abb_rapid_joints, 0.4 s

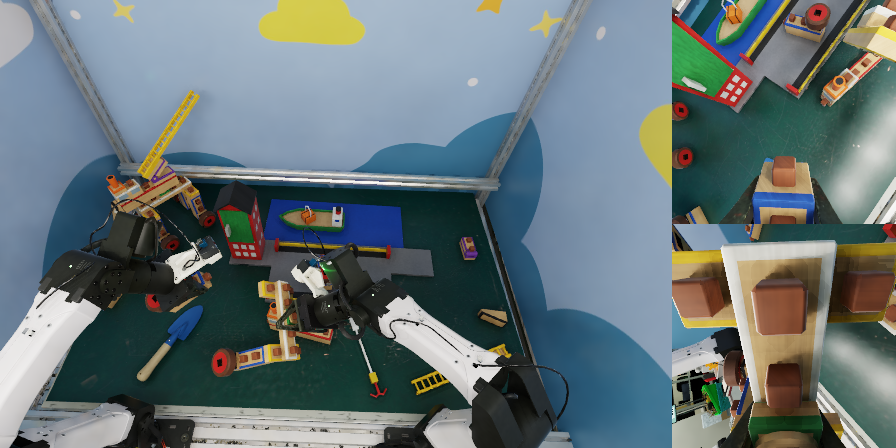R joints 42 79 58 -30 -42 35, 186 8 186, -9 81 -58, 32 -53 -79, 31. L joints -16 65 72 -66 16 38, 245 192 240, 41 -39 -83, -81 -56 -14, 31. Camera -115 -76 901, 62 -1 -78, 3 -100 3
T_ROB_R: MoveAbsJ [42.1,78.9,58.1,-29.9,-42.1,35.4], vmax, fine, tool0;
T_ROB_R: g_MoveTo 31.2;
T_ROB_L: MoveAbsJ [-15.9,64.9,72.0,-66.0,15.5,38.1], vmax, fine, tool0;
T_ROB_L: g_MoveTo 31.1;

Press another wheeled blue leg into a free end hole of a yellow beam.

T_ROB_R: MoveAbsJ [42.1,79.3,57.1,-28.3,-42.2,35.4], vmax, fine, tool0;
T_ROB_R: g_MoveTo 0.0;
T_ROB_L: MoveAbsJ [-28.9,63.0,68.0,-57.8,15.7,33.4], vmax, fine, tool0;
T_ROB_L: g_MoveTo 0.0;
